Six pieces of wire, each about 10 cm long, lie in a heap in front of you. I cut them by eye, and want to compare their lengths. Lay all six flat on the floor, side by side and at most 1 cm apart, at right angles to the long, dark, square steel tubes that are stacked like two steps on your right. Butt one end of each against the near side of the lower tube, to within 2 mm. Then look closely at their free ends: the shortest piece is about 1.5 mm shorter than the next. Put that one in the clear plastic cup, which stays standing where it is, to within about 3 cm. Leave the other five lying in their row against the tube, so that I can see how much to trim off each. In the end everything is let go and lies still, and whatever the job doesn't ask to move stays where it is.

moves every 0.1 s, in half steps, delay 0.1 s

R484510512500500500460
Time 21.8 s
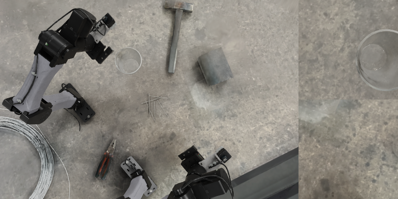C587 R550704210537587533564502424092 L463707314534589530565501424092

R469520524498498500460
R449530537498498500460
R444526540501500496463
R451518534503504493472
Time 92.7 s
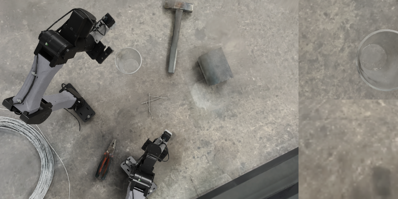C587 R517762221538577552583497445006 L463707314534589530565501424092

R451446614526434498500
R463446597526450496500
R464446593526454496500
R465446588526456496500
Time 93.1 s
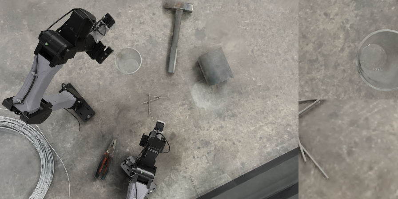C587 R512763229521579558594499467006 L463707314534589530565501424092

R467446588524456498500
R475446578526466498500
R476450572524472498500
R476452565524476496500
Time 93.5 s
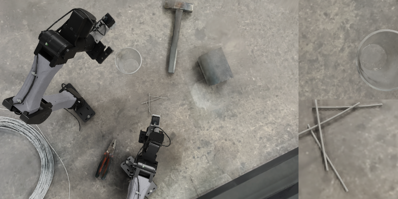C587 R508763235511578561598500481006 L463707314534589530565501424092

R476454565522478499500
R480454564522480499500
R482454564522482499500
R482454564522482499500
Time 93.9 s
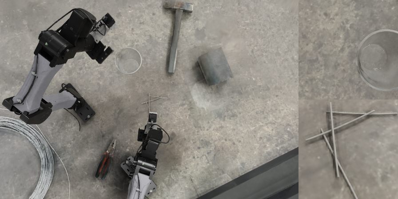C587 R506763238507578562599501488006 L463707314534589530565501424092

R480454564522482499500
R485454557522486499500
R488454552522488499500
R491454549522490499500
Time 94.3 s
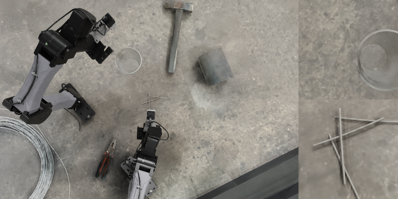C587 R504763240505578562600501492006 L463707314534589530565501424092

R491456547522490499500
R491456547522490499500
R490456545522490499500
R493460541518492500500
R497472530515496501500
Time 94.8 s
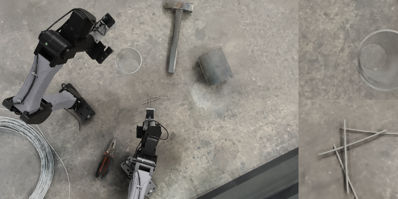C587 R504760243503575566600501495006 L463707314534589530565501424092

R498484517508498500500
R499494506
hold
hold
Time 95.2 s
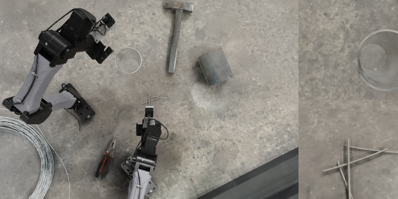C587 R503757246502572570600501497006 L463707314534589530565501424092

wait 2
R505518513500502500509
R509532529500500500509
R509550547500500500506
R508556560
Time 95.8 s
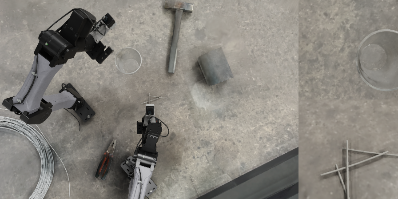C587 R504760249501573569600501497014 L463707314534589530565501424092

R506548558
R506540558508502498500
R506530558509504496500
R505526556507504496500
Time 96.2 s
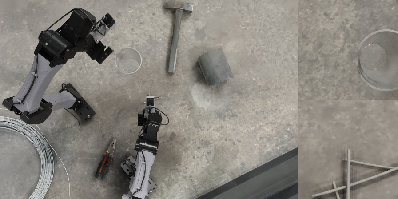C587 R503771257499574567600502500015 L463707314534589530565501424092

R510510541507506496500
R512506534508508498500
R512510526506510499500
R509522520502508500500
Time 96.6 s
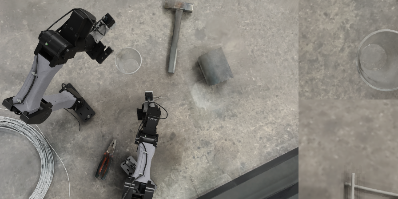C587 R503774263498572569600502502015 L463707314534589530565501424092

R507518513500508498500
R509514510501508498500
R509512510501508498500
R510518508500510498500
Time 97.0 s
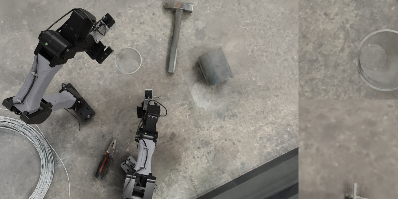C587 R502776265497572570600502502015 L463707314534589530565501424092

R509520504500510498500
R509518504500510498500
R509516502500508498500
R508516498498508499500
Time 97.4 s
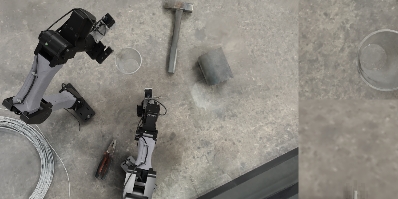C587 R502778267498571570600501502015 L463707314534589530565501424092

R509514494498508500500
R509512494498508500500
R508512492498508500500
R508514490496508499500
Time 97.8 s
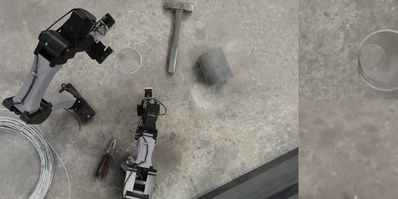C587 R502778268498570571600501502015 L463707314534589530565501424092

R507516488494508499500
R507516488494508499500
R504514489494506501500
R502510489
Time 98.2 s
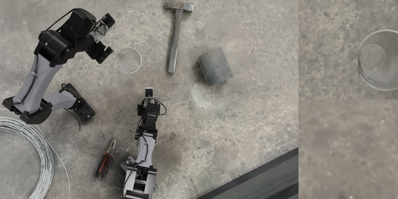C587 R503779268500571571600501499015 L463707314534589530565501424092

R500508490
R498508490
R498506492
R499502496
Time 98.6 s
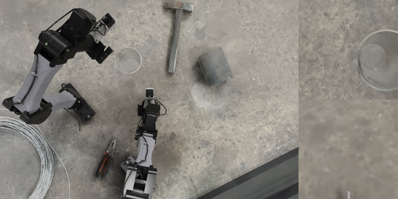C587 R504780267501572570600501498015 L463707314534589530565501424092

hold
hold
R500500498500500500485
R498502499500500500485
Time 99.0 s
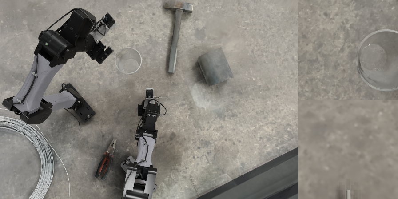C587 R504780266501572570600501498009 L463707314534589530565501424092

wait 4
R500498498
R500494498
R500480498
R500468498
R500444500
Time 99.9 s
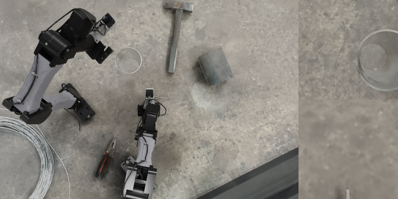C587 R503780266501572570600501498002 L463707314534589530565501424092

R501424504
R500432510
R503450512
R502474508
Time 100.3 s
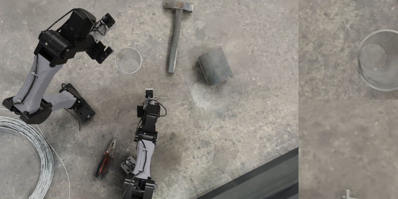C587 R503773266501572570600501498002 L463707314534589530565501424092

R501482506
R503476512
R503474514
R503474514
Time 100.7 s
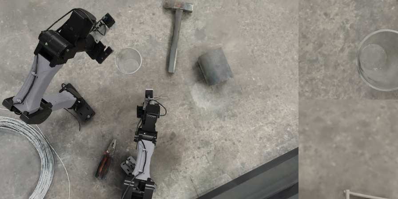C587 R503773265500574568600502498002 L463707314534589530565501424092

R503478512
R502486508
R501496504
R500500500
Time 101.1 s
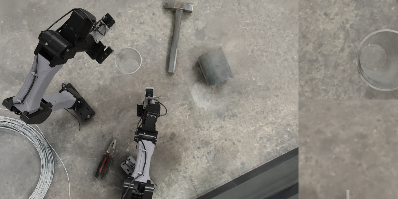C587 R503770266501572570600501498002 L463707314534589530565501424092

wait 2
R510494481498508500498
R520488462498518500498
R530486444496534499498
R536498428492544500498
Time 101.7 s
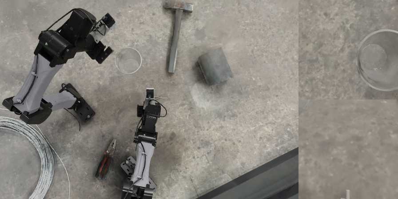C587 R504766265504570571600501494002 L463707314534589530565501424092

R539518415486552503498
R540526410484556504498
R542526408485558506498
R542524410487560505498
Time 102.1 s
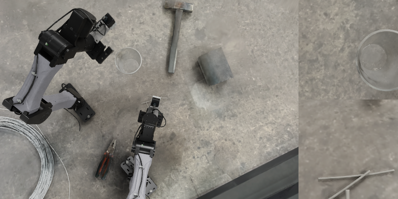C587 R509763256520570568596501471002 L463707314534589530565501424092

R544526409486560503498
R544530407484560504498
R543532405484560504498
R543530403484560504498
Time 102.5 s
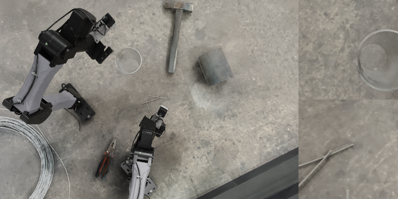C587 R515762246536572559584502446002 L463707314534589530565501424092

R542530402485560506498
R544530399485560506498
R543532397485562506498
R547530396484564504498
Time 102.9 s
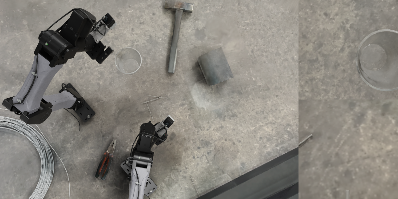C587 R520761236548574547567504426002 L463707314534589530565501424092

R547530394484564504498
R547528394484562504498
R545524397486562503498
R541522398486562503498
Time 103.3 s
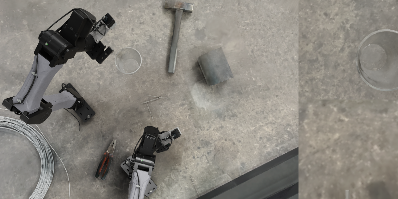C587 R526763225557576531543504410002 L463707314534589530565501424092

R540520400486560503498
R540518400488560503498
R539516402491560504498
R537514405491558504498
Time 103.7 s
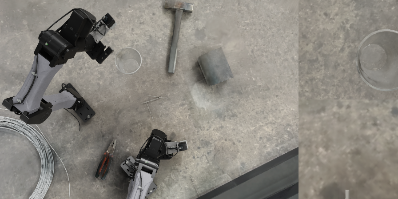C587 R532765213561579512516503401002 L463707314534589530565501424092

R535514405491558504498
R534514408489556505498
R532514410489556505498
R530516411489554507498
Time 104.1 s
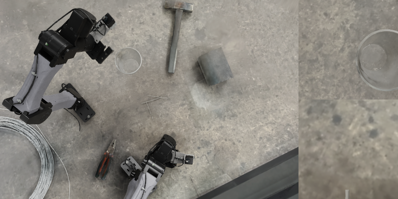C587 R538766202560580495486504401002 L463707314534589530565501424092

R528516411489554507498
R529516413491554506498
R527516415492554508498
R527518415492554508498
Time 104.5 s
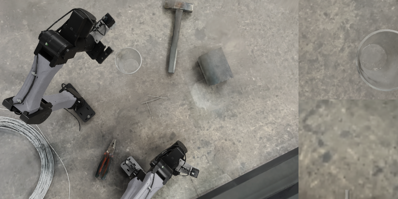C587 R543767190554581479459503409002 L463707314534589530565501424092

R526520418494552508498
R526520420496552507498
R529522423497552505498
R532520429499552504498
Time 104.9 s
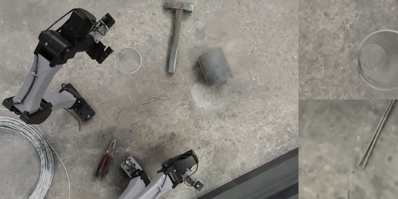C587 R547769178542583464435500424002 L463707314534589530565501424092

R531524431500552502498
R529526431500552502498
R519522448500536502498
R514522456499528502498
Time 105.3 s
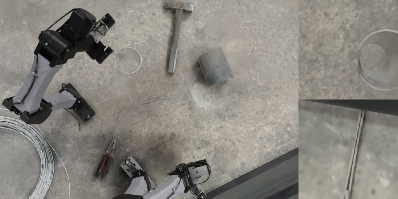C587 R553772168531584455417500444002 L463707314534589530565501424092

R513522458499522502498
R512526456499522504498
R508524463499518504498
R507522470499510504498
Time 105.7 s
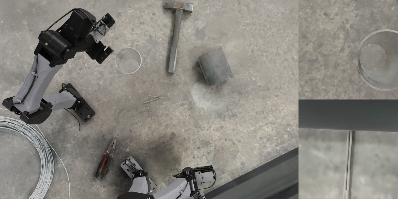C587 R555774163526584452411501454002 L463707314534589530565501424092

R504522474499506504498
R504522474499504506498
R501524477498500509498
R501526477498498511498
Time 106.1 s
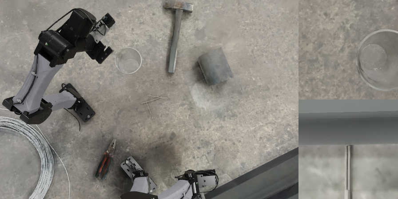C587 R557775160525583451409503458002 L463707314534589530565501424092

R499528478498498511498
R498526482498498511498
R495524487498496509498
R491520490498496511498
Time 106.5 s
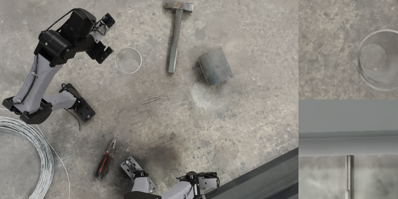C587 R558776158525583451409503458002 L463707314534589530565501424092

R489520490498496511498
R487522491498498511498
R486522491498498511498
R486520493498498511498
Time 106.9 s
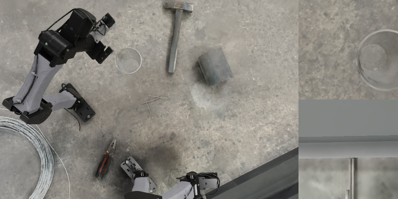C587 R559776158525583451409503458002 L463707314534589530565501424092

R486514495500498508498
R487510497499500506498
R489508498
R494506499
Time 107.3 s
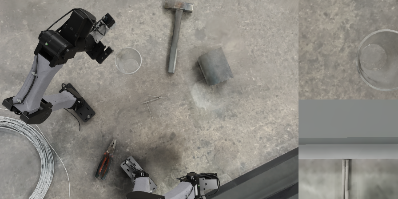C587 R558778157523584451410500457002 L463707314534589530565501424092

R496502499
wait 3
R501500494
R503502487
R506504482
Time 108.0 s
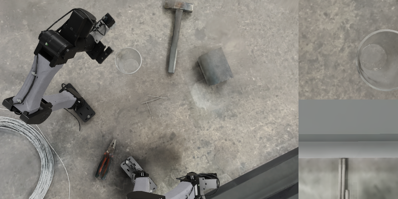C587 R557778157522584451410499457002 L463707314534589530565501424092

R508504482
R511506485
R511504487
R511504487
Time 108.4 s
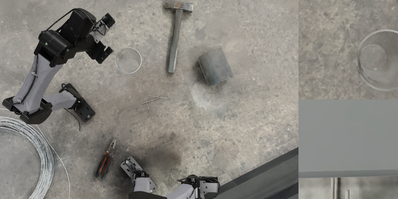C587 R558779153521584450409498459002 L463707314534589530565501424092

R512502489
R512502491
R511502495
R511502495
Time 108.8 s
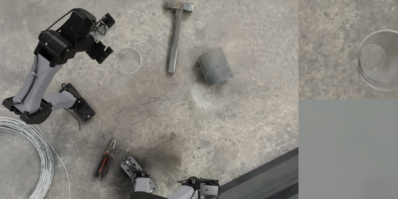C587 R558780151521584450409498458002 L463707314534589530565501424092

R510500498
R510500498
R508500500
R508500500
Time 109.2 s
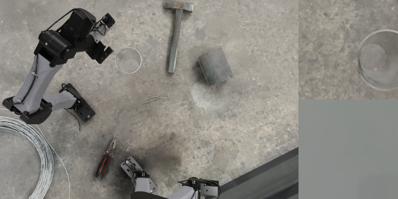C587 R559780151521584450409498458002 L463707314534589530565501424092

R506500501
R506500501
R506498501
R504500501
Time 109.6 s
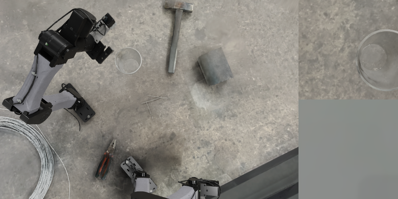C587 R559780151522584450410498457002 L463707314534589530565501424092

hold
hold
hold
hold
